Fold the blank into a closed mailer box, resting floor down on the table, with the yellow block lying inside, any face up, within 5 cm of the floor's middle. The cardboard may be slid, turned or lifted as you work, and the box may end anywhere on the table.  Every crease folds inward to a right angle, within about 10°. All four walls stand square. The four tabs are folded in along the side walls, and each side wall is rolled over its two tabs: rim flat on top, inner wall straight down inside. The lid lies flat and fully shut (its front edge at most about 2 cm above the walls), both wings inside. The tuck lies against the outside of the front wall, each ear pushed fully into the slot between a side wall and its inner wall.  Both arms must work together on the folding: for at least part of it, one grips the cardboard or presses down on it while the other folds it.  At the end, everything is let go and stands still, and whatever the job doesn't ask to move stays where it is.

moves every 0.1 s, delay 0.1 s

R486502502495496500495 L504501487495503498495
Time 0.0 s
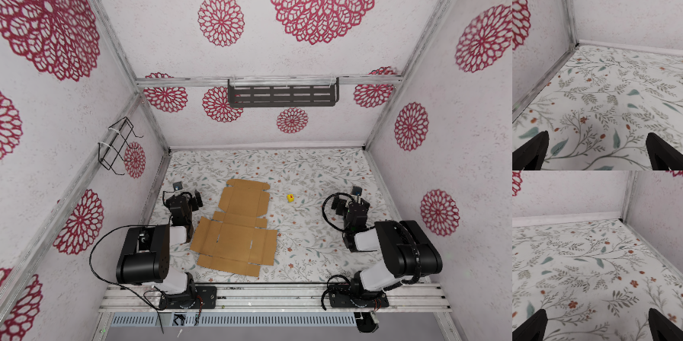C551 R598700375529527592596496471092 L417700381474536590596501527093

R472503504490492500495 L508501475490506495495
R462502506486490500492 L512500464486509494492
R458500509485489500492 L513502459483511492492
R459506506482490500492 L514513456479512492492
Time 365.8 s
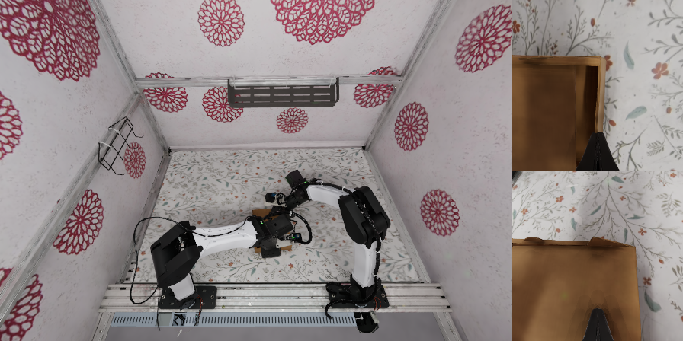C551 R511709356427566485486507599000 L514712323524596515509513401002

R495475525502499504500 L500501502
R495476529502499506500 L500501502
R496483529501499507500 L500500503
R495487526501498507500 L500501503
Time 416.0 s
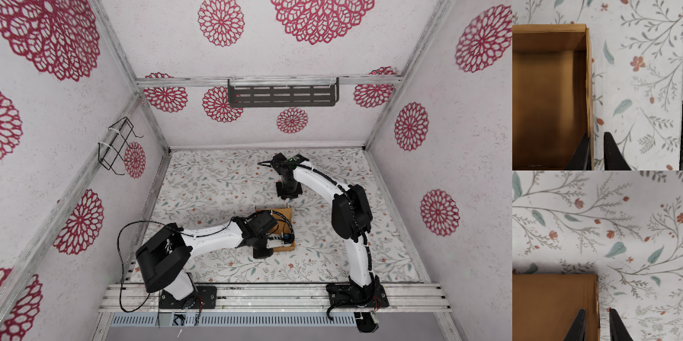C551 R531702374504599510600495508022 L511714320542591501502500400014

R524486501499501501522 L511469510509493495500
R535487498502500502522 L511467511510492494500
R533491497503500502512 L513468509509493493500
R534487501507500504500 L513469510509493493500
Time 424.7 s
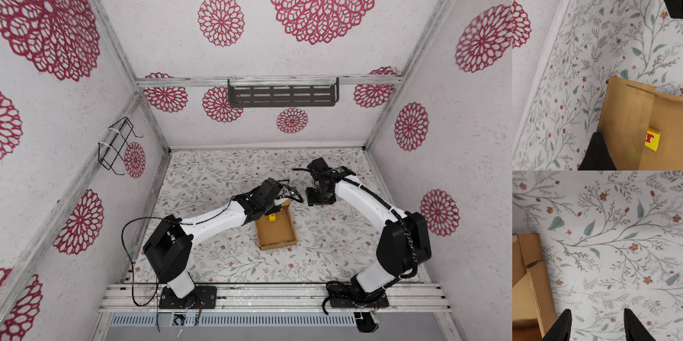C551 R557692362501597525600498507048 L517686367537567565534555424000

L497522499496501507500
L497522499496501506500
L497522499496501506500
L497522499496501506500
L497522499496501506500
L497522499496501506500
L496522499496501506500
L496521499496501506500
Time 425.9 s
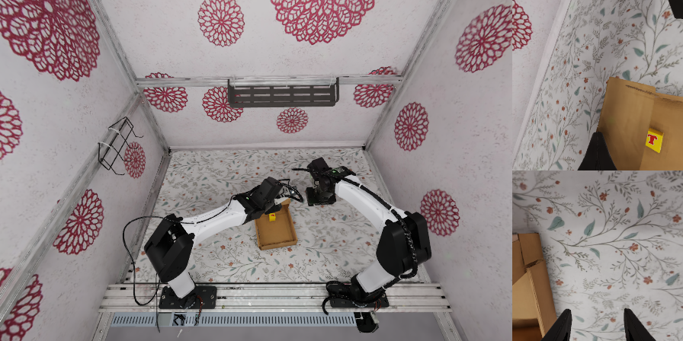C551 R557692362501597525600498507048 L517685369537566565534556424000

L500500500
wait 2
L500501498498500501500
L501499494495500502500
L501497487491499504500
L501495480487498505500
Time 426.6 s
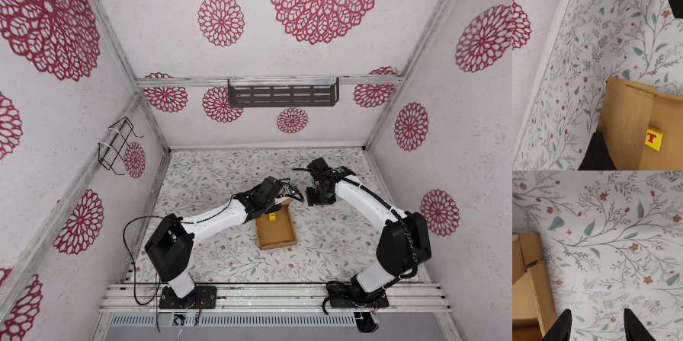C551 R557692362501597525600498507048 L517685368536568564533555423000

L499496474484498506500
L496501471483498507500
L496506472485499507500
L495510478488499506500
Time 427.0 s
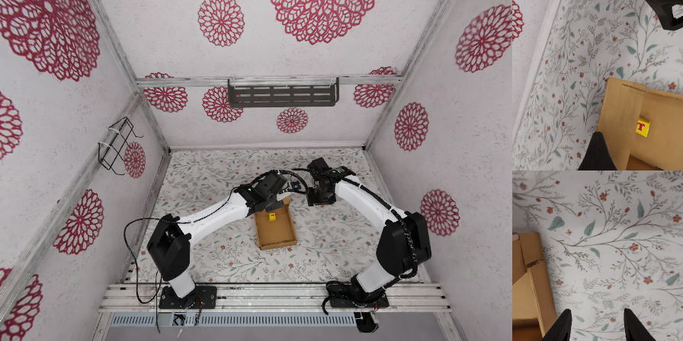C551 R557692362501597525600498507048 L517680365532575558534548419000

L497511484492500505500
L499509489495500503500
L501506492497500502500
L503503493
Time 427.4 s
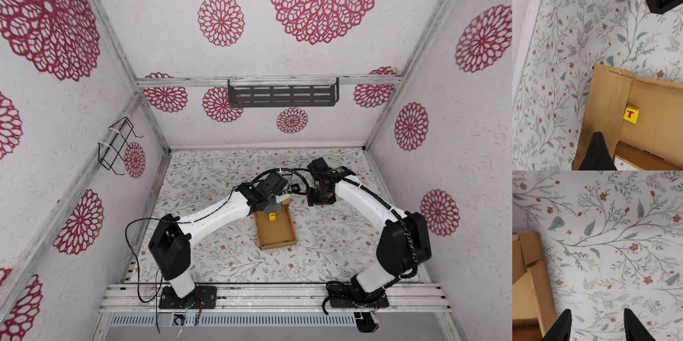C551 R557692362501597525600498507048 L515682362529580553533544416000

L503503493
L504502494
L504502494
L504502494
L504502494
L504502494
L504502494
L505502494
L504502494
L505507491495502501500
L505512487492504501500
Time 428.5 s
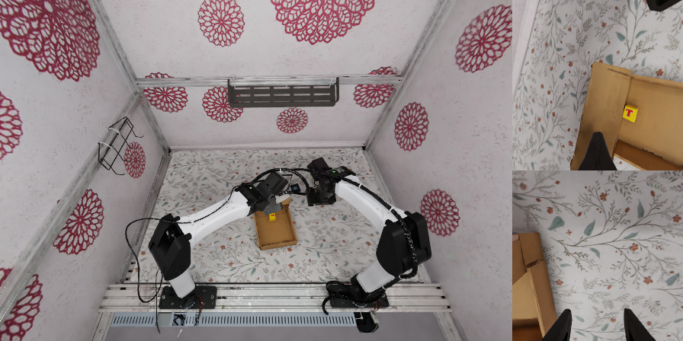C551 R557692362501597525600498507048 L515682361528581552533543416000

L504517484490505502500
L503519482488505502500
L503520481488505502500
L503520481487506502500
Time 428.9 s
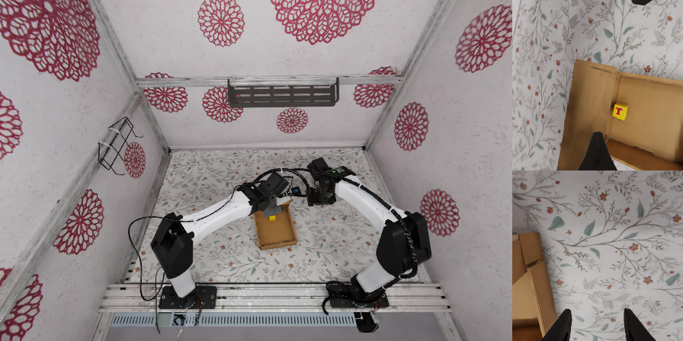C551 R557692362501597525600498507048 L516686358529585544529536412000

L503522486491505502500
L502524491494503502500
L500527495496502501500
L499530497497502501500
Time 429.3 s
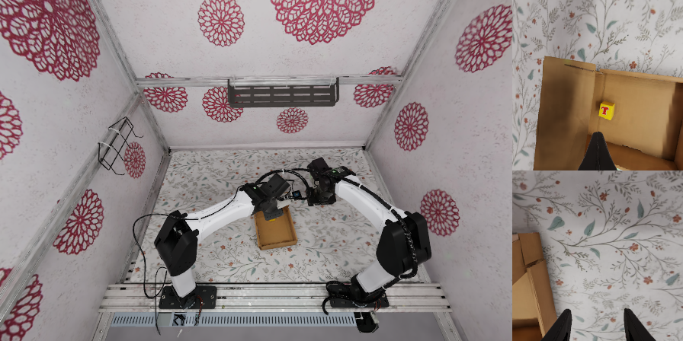C551 R557692362501597525600498507048 L517691355530588537526530408000

L499525498
L501521500
L502518500
L500519499
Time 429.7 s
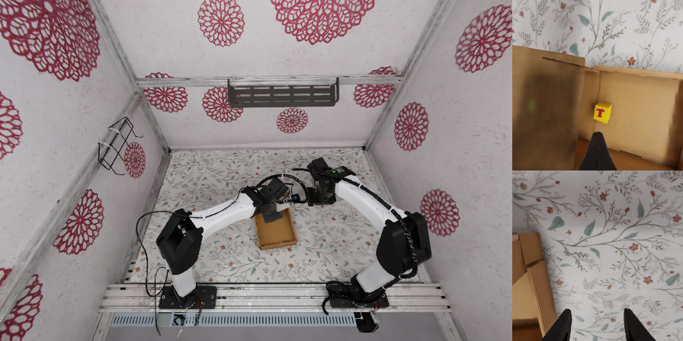C551 R557692362501597525600498507048 L516696356530589535525528408000

L499520499
L498515501
L498510503
L497507504
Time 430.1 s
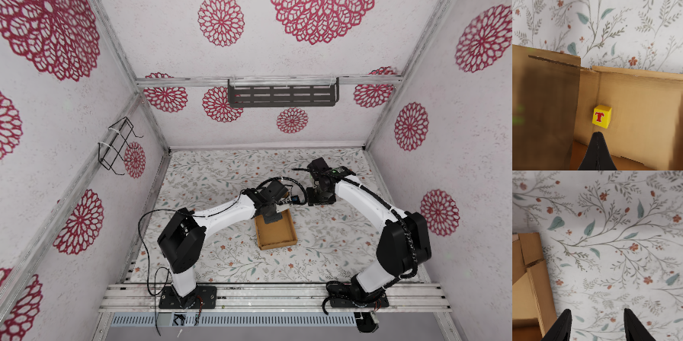C551 R557692362501597525600498507048 L516699356530589535525528408000

L498505504
L499504502
L501503501
L502502499
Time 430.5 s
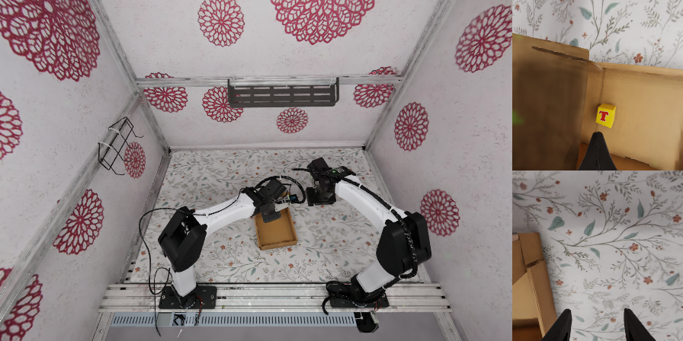C551 R557692362501597525600498507048 L515700358529589535526528407000

L502502499
L502502499
L502502499
L502502499
L502502499
L502502500
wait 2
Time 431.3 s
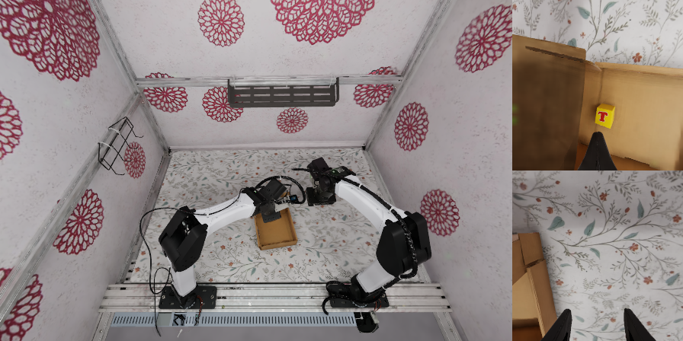C551 R557692362501597525600498507048 L515701357529589534525528407000

hold
L501498500
L501498500
L500497503
L499496505
L498495508
L497496508
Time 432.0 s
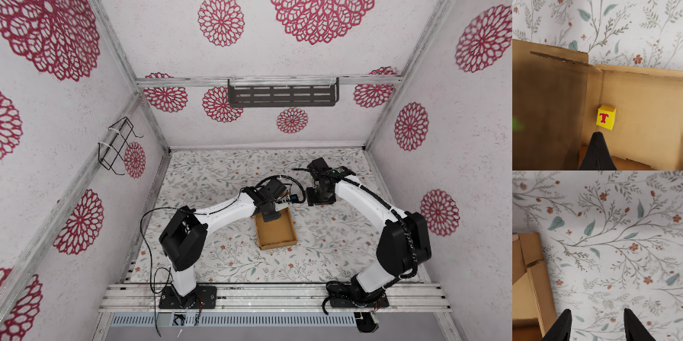C551 R557692362501597525600498507048 L516700358530589535524528407000

L496497508
L496497507
L495497509
L494497510
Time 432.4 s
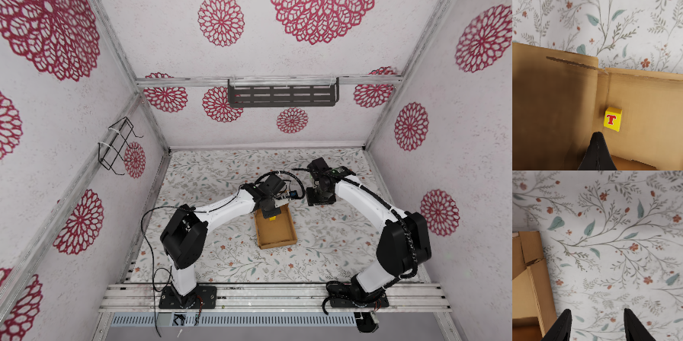C551 R557692362501597525600498507048 L516698362531588535525528407000

L494499511
L493499511
L493500511
L493501511
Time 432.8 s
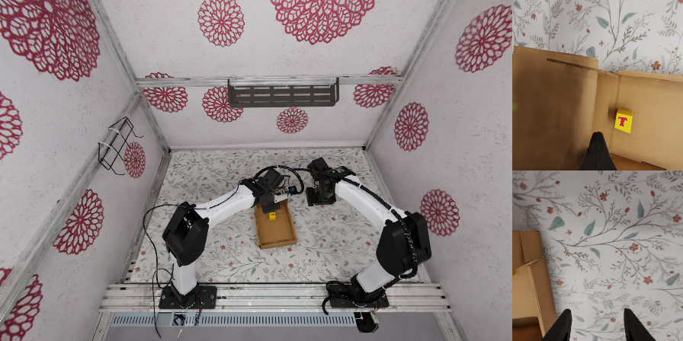C551 R557692362501597525600498507048 L515697366531588535525528407000

L493501511
L493502511
L494503511
L494503511
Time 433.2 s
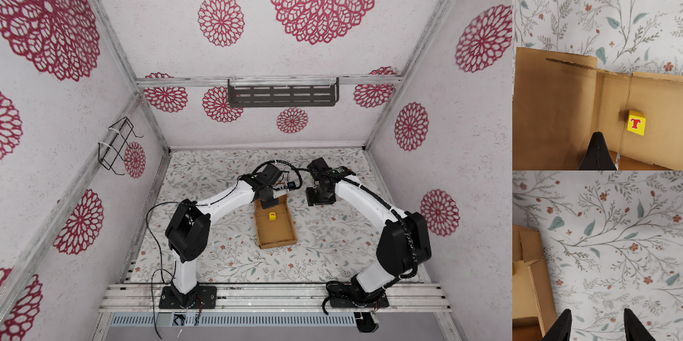C551 R557692362501597525600498507048 L515696371531588535525528407000

L494503510
L494503508
L495503504
L495503503
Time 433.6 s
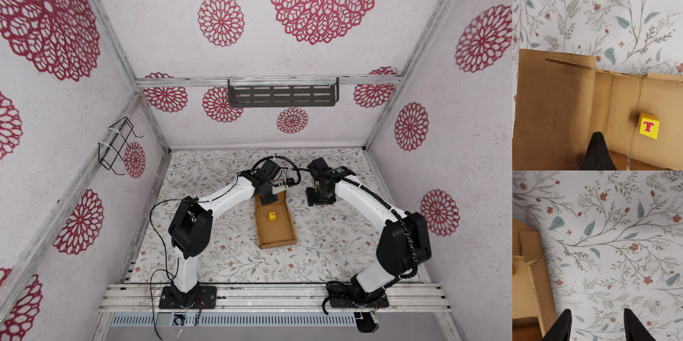C551 R557692362501597525600498507048 L514697375531588536525529407000

L495503504
L495502504
L495503505
L495503504
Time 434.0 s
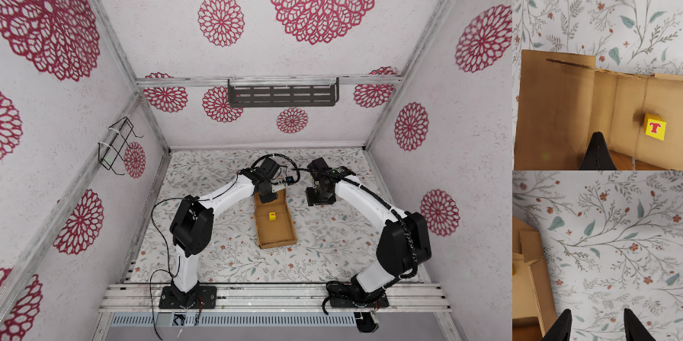C551 R557692362501597525600498507048 L514697377531588535525528407000

L496503502
L496503500
L496503498
L496503498
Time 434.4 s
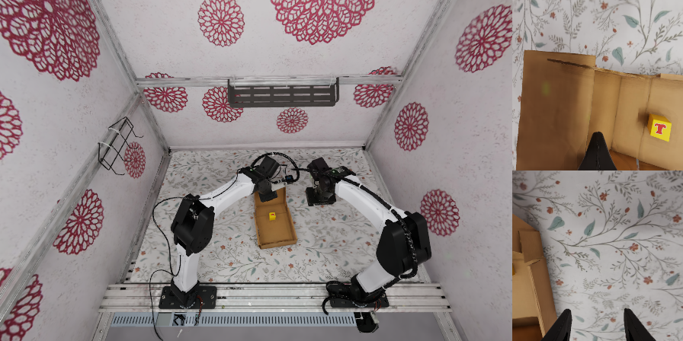C551 R557692362501597525600498507048 L513697378531588535525529407000

L497503498
L498502498
L498502498
L498502498
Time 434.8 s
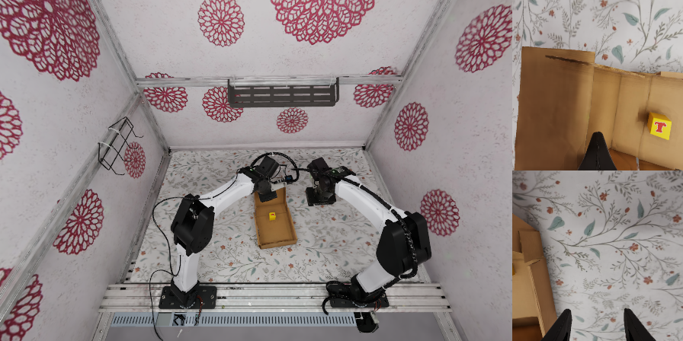C551 R557692362501597525600498507048 L513697378530589535524528407000

L499501498
L499501498
L499501499
L499501499
L499501498
L499501498
L499501498
L499501498
L499501498
L499499493
L500496488
L501493483
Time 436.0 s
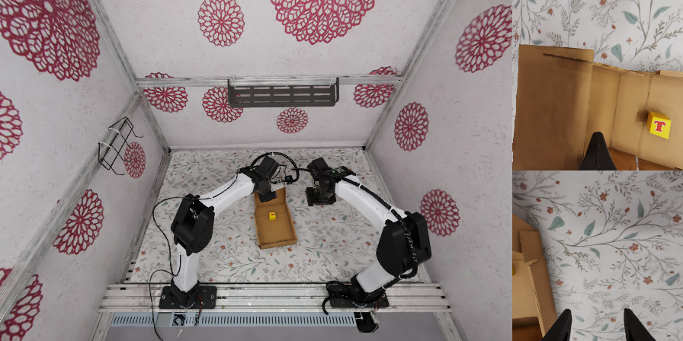C551 R557692362501597525600498507048 L513697378530589534524528407000

L501490479
L498486479505501500525
L497481480511503499525
L496477485516504498516
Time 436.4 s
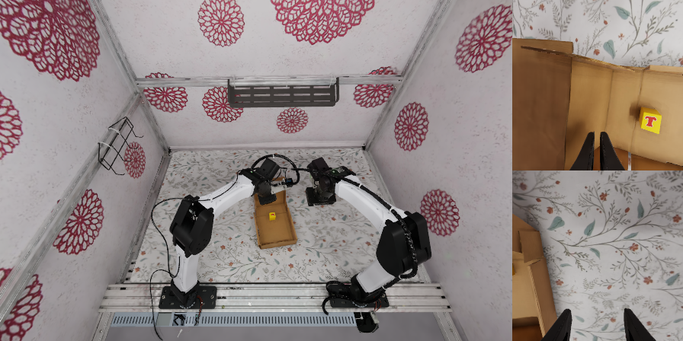C551 R557692362501597525600498507048 L512698373529590533523527407016

L498474492520505497500
L500474496522506497500
L500475496522507497500
L500475496522507497500
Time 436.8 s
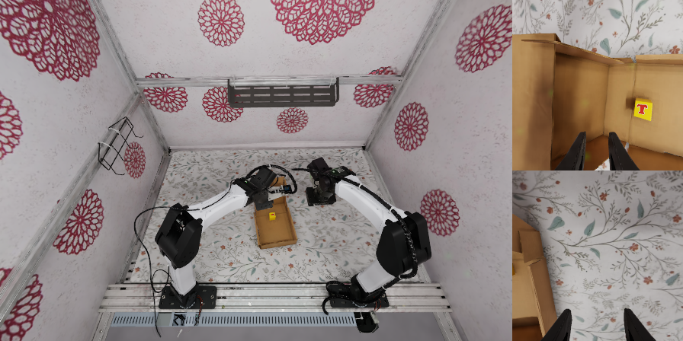C551 R557692362501597525600498507048 L510695369531585543518539410024

L500474497523507496500
L500475499524507496525
L500478501524507496525
L500479503524507496514
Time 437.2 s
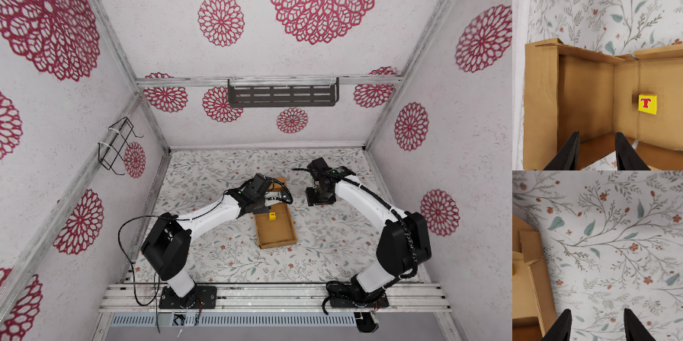C551 R557692362501597525600498507048 L508692367536577553512553416042

L500479504525508495500
L500478503525508495500
L499476504526508494500
L500474504526508494500
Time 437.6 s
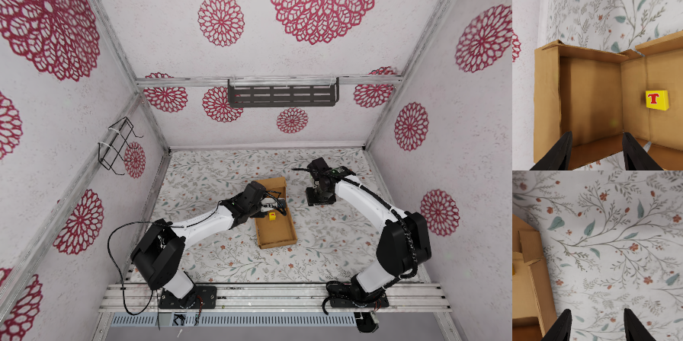C551 R557692362501597525600498507048 L506693367541567562505566425049

L500474504527508494500
L499473504527508494500
L497473505526507494500
L496472505526507493500
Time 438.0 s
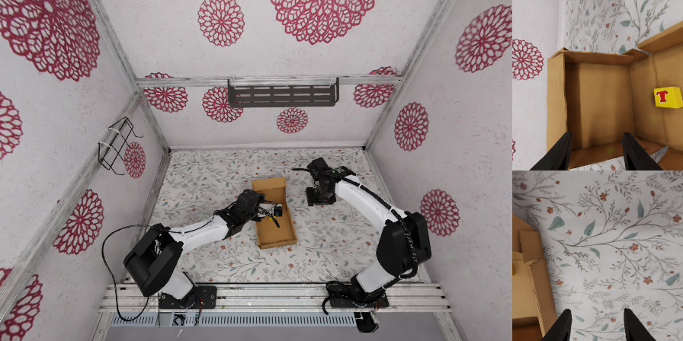C551 R557692362501597525600498507048 L505692366547554570500579439049

L497471504526508493500
L500472505524507493500
L503473507522507493500
L505475509521506493500
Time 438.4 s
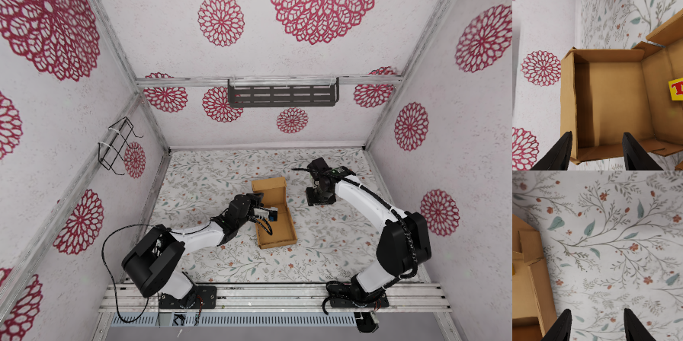C551 R557692362501597525600498507048 L503690368553540575498589454049

L504483509518506494500
L503490507516506496500
L503489507516505496500
L503487504513504496500
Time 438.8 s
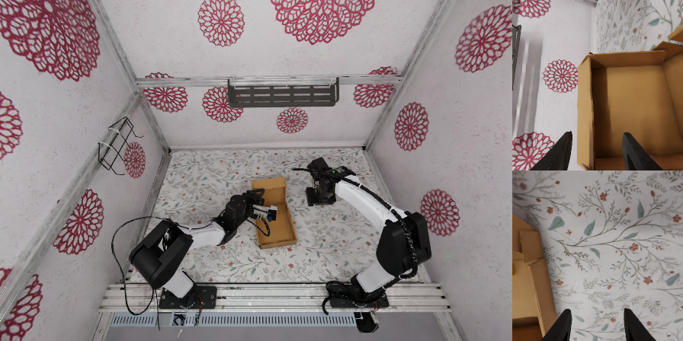C551 R557692362501597525600498507048 L504688372558528576498594466049

L502488503513504496500
L501488503513504496500
L500491502511504496500
L499493499508503497500
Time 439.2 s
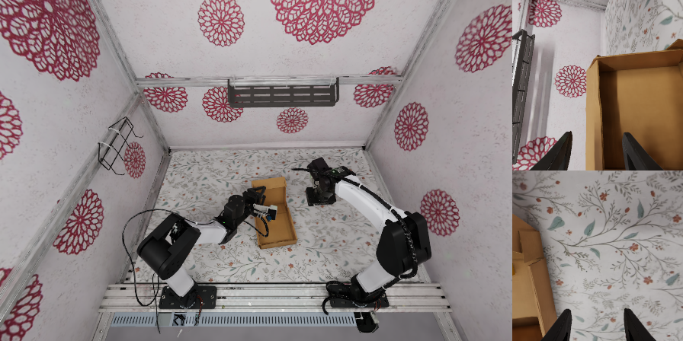C551 R557692362501597525600498507048 L506687374561520576499597476049

L499491497506502497500
L499491496505501497500
L499494496503500497500
L498495496503500498500
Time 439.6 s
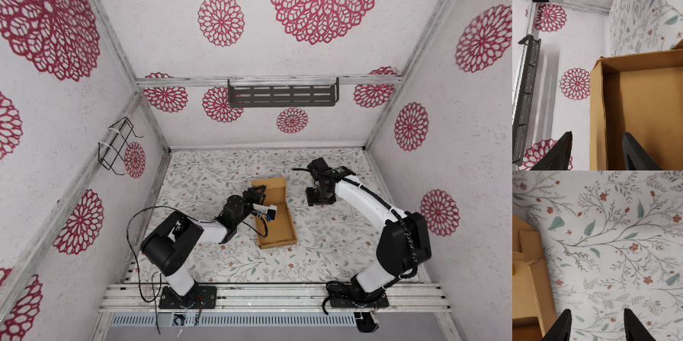C551 R557692362501597525600498507048 L506686375563516576499598480049

L498496496
L498497496
L498497496
L498497496
L498497496
L498497496
L498497497
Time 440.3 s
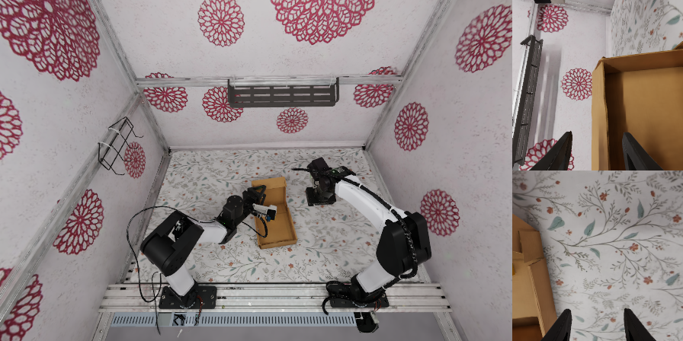C551 R557692362501597525600498507048 L506686375563516576499598481049

L499497498
L499496498
L499498498
L499498498
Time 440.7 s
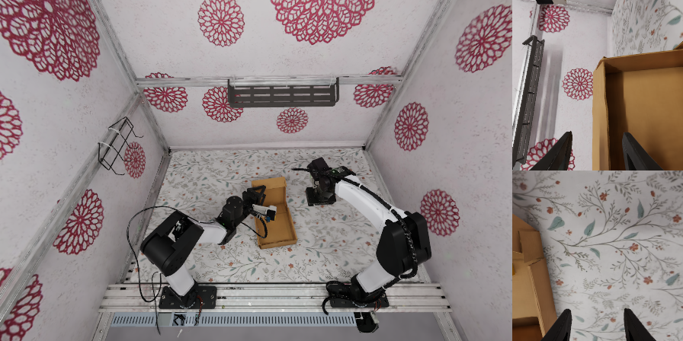C551 R557692362501597525600498507048 L506686375563515576500598481049

L499498498
L499498498
L499498498
L499498498
L500498499
L500497499
L500496500
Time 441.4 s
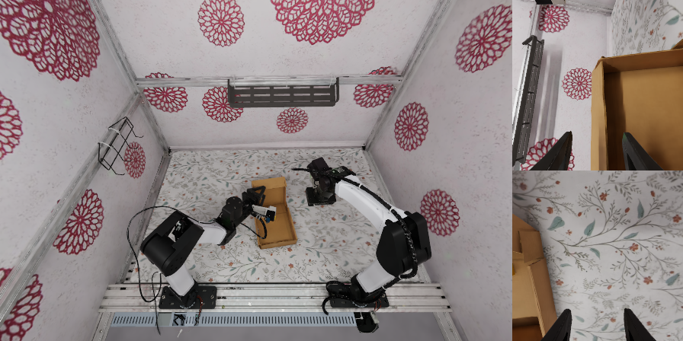C551 R557692362501597525600498507048 L505686374563515576500598481049

L500497500
L500497500
L506498505500500499512
L512499511500500499512
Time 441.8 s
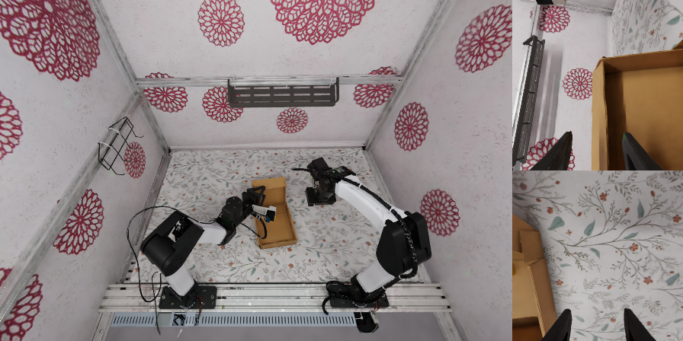C551 R557692362501597525600498507048 L505686374563514576500598481052

L518499516500500499507
L522498520
L520497519
L519498517
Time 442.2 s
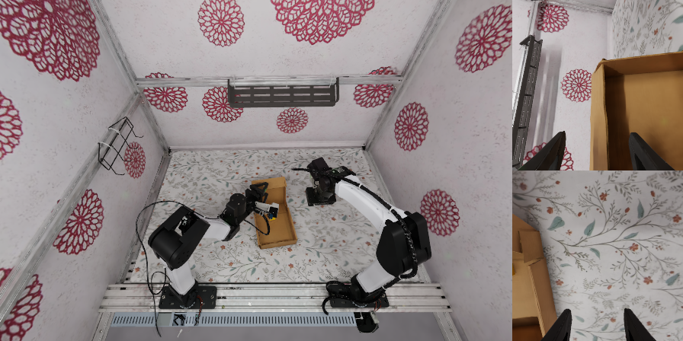C551 R557692362501597525600498507048 L509687379563514576500598482061

L513500512
L511500511
L511502510
L512502511
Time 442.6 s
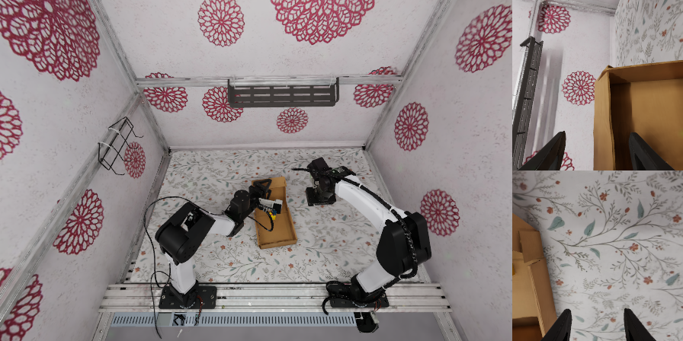C551 R557692362501597525600498507048 L512686382564513576501598483061

L510503509
L509503508498499500495
L509503507498499500495
L509502507498499500492
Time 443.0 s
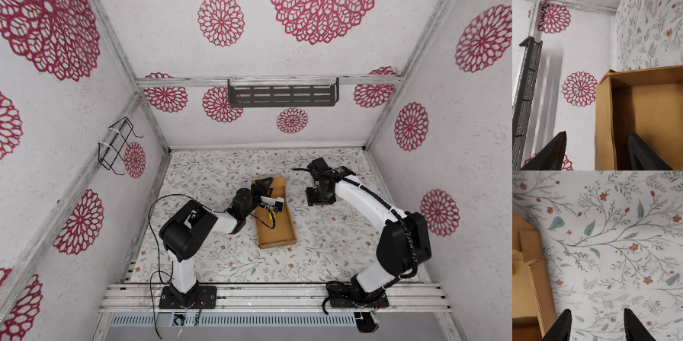C551 R557692362501597525600498507048 L514687385564512576501599483059

L509503507498500500493
L508503505498500500492
L507503504498500500492
L505503502498500501492
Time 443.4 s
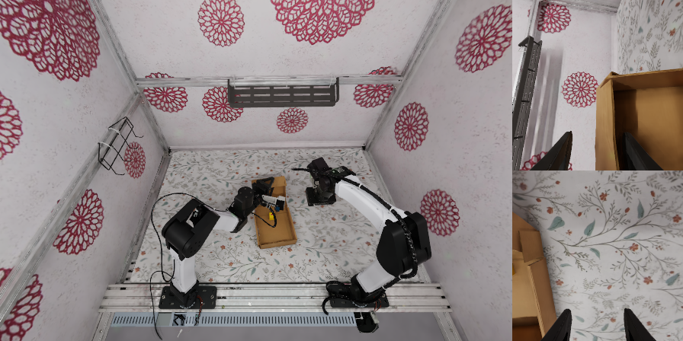C551 R557692362501597525600498507048 L515687386563512576501599483048

L505502502498500500492
L505501502498500500492
L505501502498500500492
L505501502498500500493
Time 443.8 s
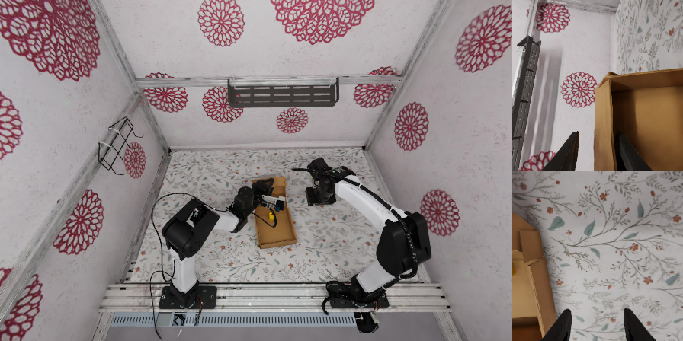C551 R557692362501597525600498507048 L515687386563513576501599483036

L505501502
L505500502
L505501503
L505501502
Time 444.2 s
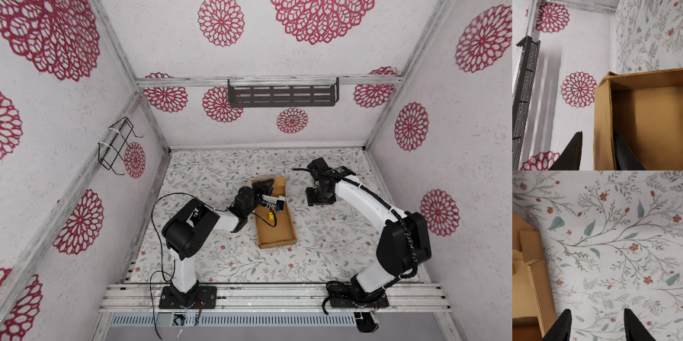C551 R557692362501597525600498507048 L515687386563513576501598483031

L504502501
L504501501498500500495
L504500501499500500495
L504500501499500500492
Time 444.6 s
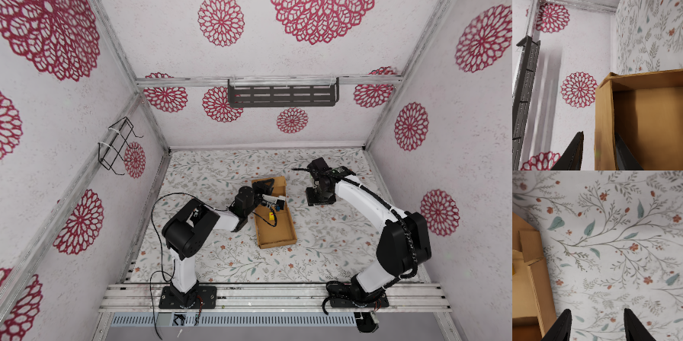C551 R557692362501597525600498507048 L515687386563513576501598482027

L504499501499500500492
L504498501499500500492
L504498501499500499492
L504496501500500499492
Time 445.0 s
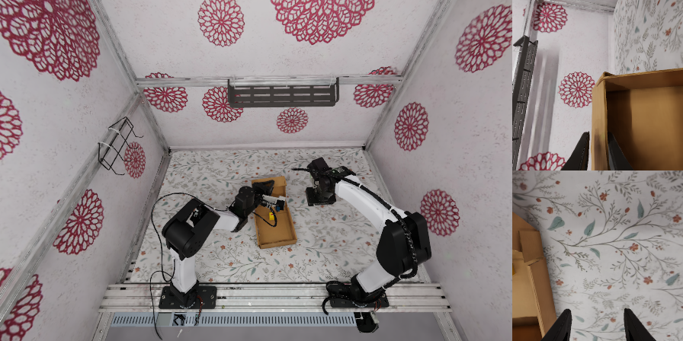C551 R557692362501597525600498507048 L515688386563514576500598481016

L504496501500500499494
L504496501500500499495
L504496502500500499495
L504496501500500499495
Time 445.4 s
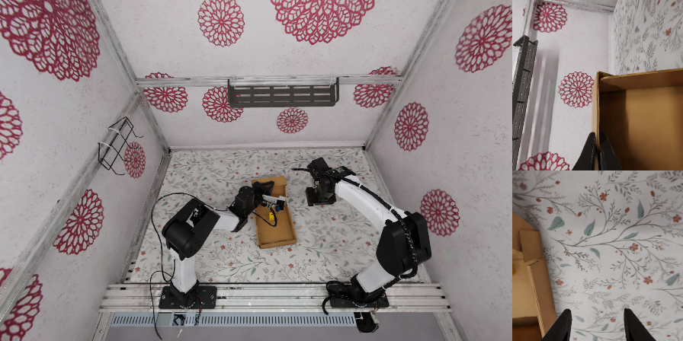C551 R557692362501597525600498507048 L515687387563514576500598482004

L503500500
L503501500
L503501500
L503501500499500500506
L503500500
L503501500
L503501500
L504501499
L504501499
L504501500
L504501499
L504501499
L504501499
L504501499
L504501499
L503501500
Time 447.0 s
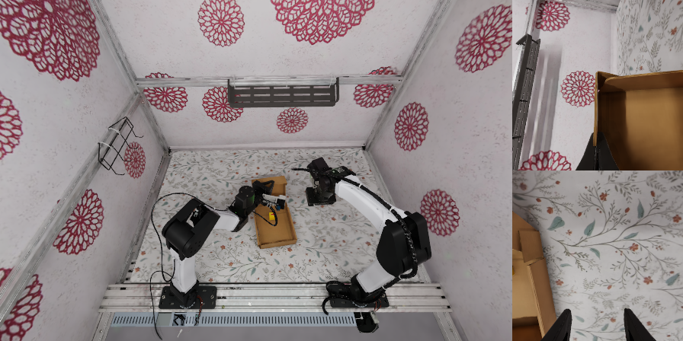C551 R557692362501597525600498507048 L516687387563513577501598482002

L503501500
hold
hold
hold
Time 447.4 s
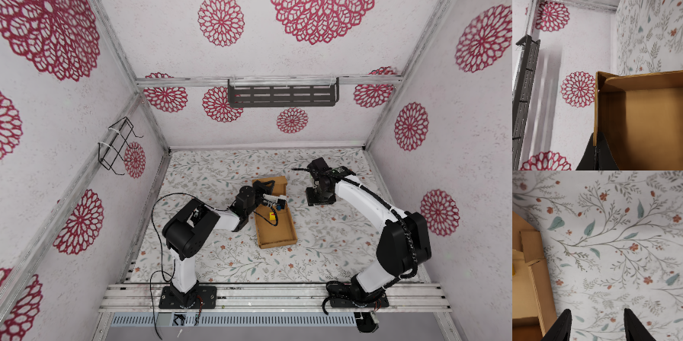C551 R557692362501597525600498507048 L516687387563513577501598482002

L501500500493500499500
L501499501487500498500
L500498500482500497500
L498497498479501497500
L497496497477501497500
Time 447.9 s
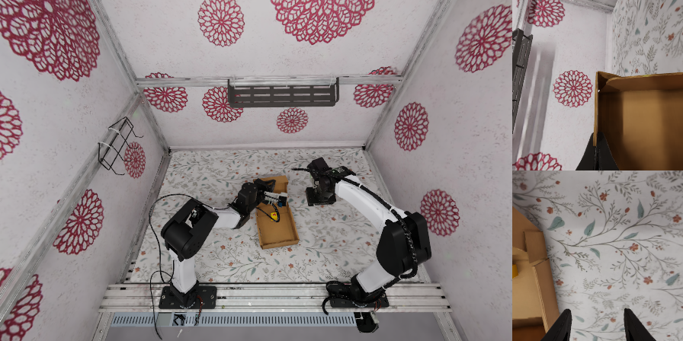C551 R557692362501597525600498507048 L517687388562520576503596472002

L497496497476502497500
L496497497476501497500
L494498498476501496500
L493498497476500496500
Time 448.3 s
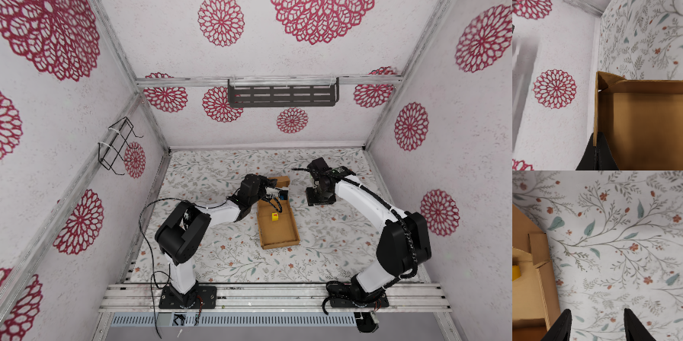C551 R557692362501597525600498507048 L519686388564533569505588453002

L493498497476500496500
L493497496475501496500
L493497495475501496500
L493497496475501496500
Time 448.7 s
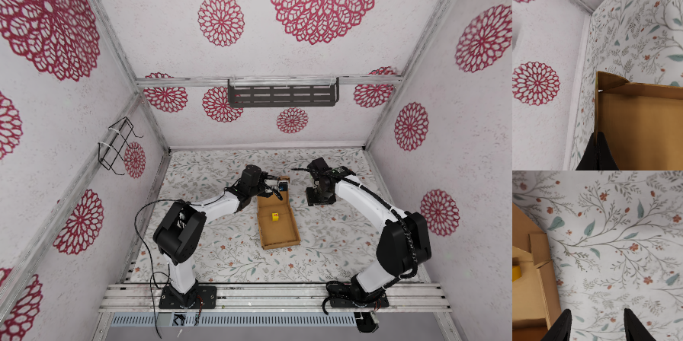C551 R557692362501597525600498507048 L518685389565545562509576435002

L494498497476501496500
L495500498476501496500
L494503500476501497500
L493505500475501497500
